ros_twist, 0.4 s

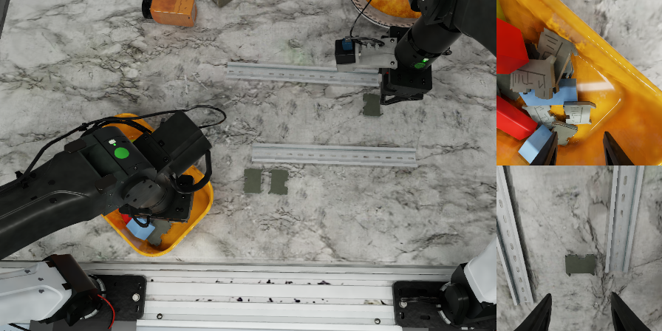R 354 -199 80, 1 17 -98, 100 -8 0, 55. L 147 160 58, 5 0 -100, -8 -100 -1, 43. Camera 7 -6 712, 30 6 -95, 2 -100 -5

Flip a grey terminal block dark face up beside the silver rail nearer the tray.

right_twist: {linear: {x: 0.000, y: 0.000, z: 0.000}, angular: {x: 0.00, y: 0.00, z: 0.00}}
right_gripper: {position: 0.055}
left_twist: {linear: {x: 0.001, y: 0.002, z: -0.033}, angular: {x: 0.00, y: 0.00, z: 0.00}}
left_gripper: {position: 0.044}
